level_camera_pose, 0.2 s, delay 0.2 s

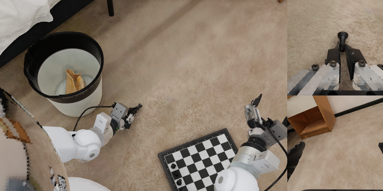R 385 827 388, 53 16 84, 75 37 -54, 101. L -27 1126 513, 56 51 66, 79 -7 -61, 10. Camera 1142, 0 89 45, 100 0 0
R596707347553516584575537446101 L493782378556551566579493439010

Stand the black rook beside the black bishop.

L496765371557559557581448472000
